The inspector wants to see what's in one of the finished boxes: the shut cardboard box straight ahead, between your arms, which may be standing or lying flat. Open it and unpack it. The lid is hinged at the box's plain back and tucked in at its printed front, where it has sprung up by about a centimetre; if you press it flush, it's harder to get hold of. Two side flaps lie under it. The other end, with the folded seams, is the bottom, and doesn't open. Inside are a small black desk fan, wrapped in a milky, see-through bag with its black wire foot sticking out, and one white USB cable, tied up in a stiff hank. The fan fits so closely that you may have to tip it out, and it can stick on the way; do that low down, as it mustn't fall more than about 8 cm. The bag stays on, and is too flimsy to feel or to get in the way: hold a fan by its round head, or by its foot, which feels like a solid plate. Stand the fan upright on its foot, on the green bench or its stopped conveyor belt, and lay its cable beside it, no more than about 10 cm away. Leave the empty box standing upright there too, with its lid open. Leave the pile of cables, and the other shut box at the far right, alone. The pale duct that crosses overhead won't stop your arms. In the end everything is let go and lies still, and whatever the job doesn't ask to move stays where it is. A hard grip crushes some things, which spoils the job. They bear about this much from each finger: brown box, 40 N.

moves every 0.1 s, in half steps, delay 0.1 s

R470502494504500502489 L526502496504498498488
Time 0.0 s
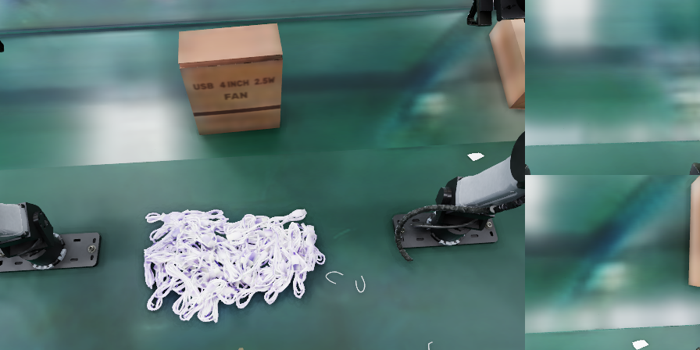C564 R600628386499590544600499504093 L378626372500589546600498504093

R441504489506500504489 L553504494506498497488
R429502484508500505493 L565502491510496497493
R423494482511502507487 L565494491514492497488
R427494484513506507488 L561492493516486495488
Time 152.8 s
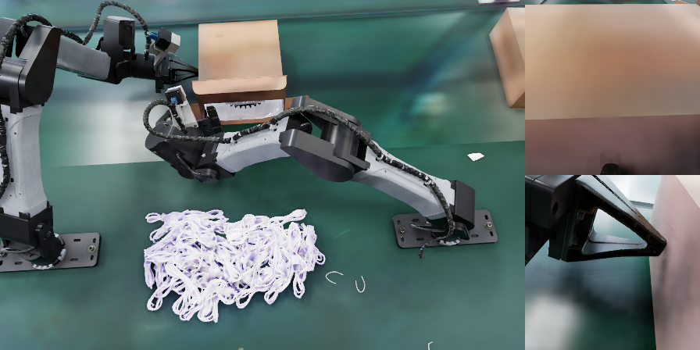C564 R455695388483528595597489520093 L462688410597523502502500400000

R498504452495492492500
R498504452495492490500
R500504452495494490500
R502504452495494488500
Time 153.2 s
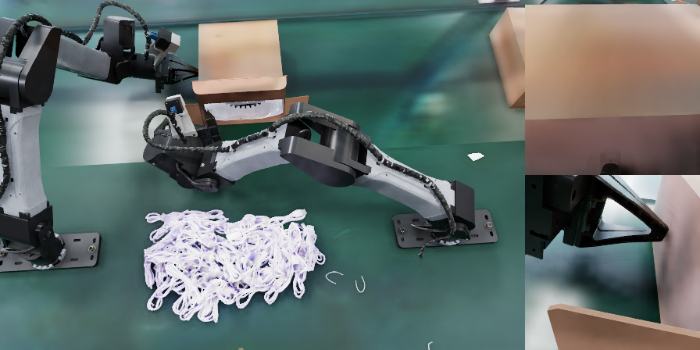C564 R454695383483528595597491520093 L462688410597523502502500400000

R511502461495494488500
R522502472495494488500
R528498474493492487500
R528492474493492487500
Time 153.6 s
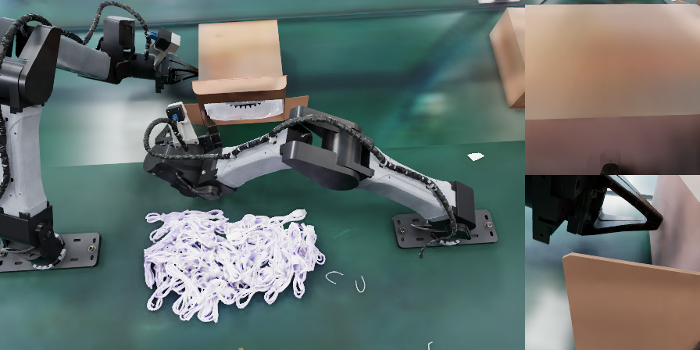C564 R457695379483528594597490521093 L462688410597523502502500400000

R521486466489488487500
R512480457487486489500
R500476450485482491500
R488478449487482493500
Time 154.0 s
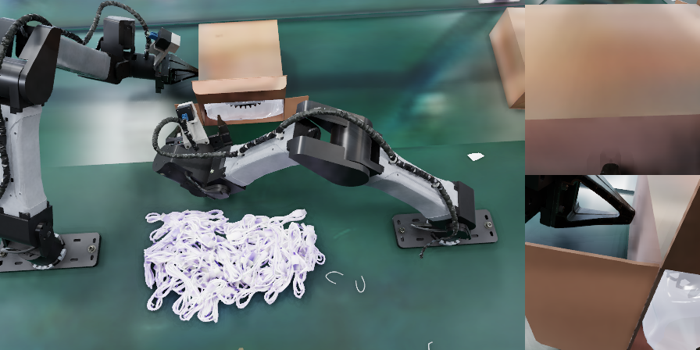C564 R463695379486530594597487519093 L462688410597523502502500400000

R483476442484480495500
R477476440484478497500
R479476438484478497500
R477474434484478497500
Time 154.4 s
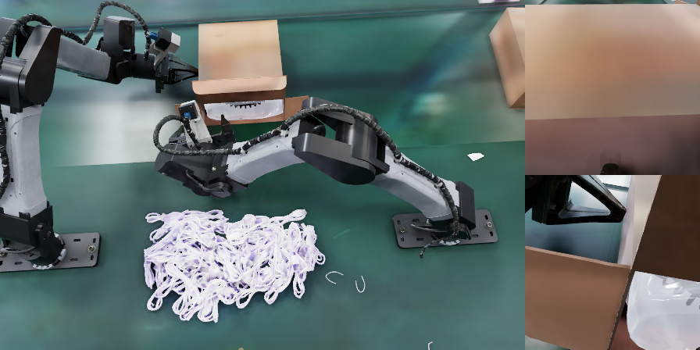C564 R464694377485533593597485521093 L462688410597523502502500400000

R484468451488484501500
R494466473488490503500
R497464488492494505500
R495464494494496505500
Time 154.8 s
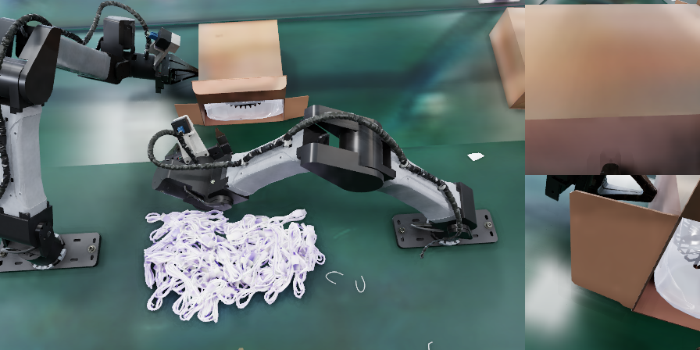C564 R462694368478539590594482530093 L462688410597523502502500400000

R492466495495496508500
R492468495495496508500
R492466495495496508500
R490464495495496508500
